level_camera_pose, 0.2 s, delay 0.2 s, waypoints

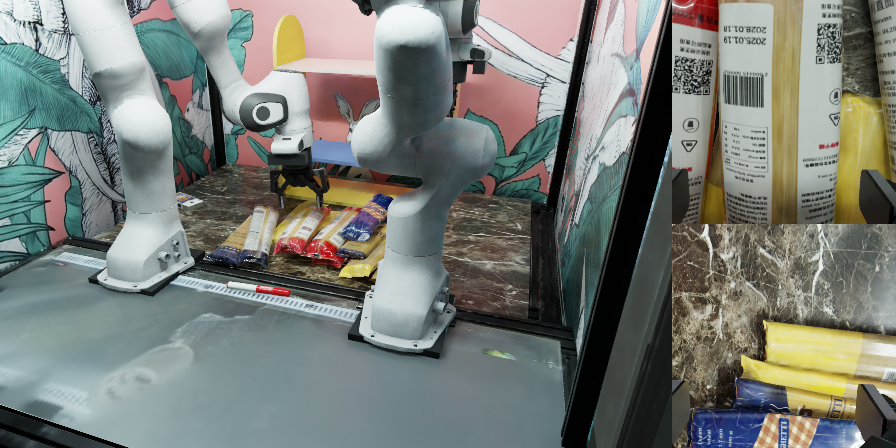R 260 293 1203, 1 100 -3, -31 -3 -95, 85. L -85 492 1205, 8 100 -2, -97 8 21, 85. Camera 598, 0 41 91, 100 0 0
R565573551501600497469497405085 L479623551508600498403508521085

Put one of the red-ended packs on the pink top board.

L480629551508600498402508520085
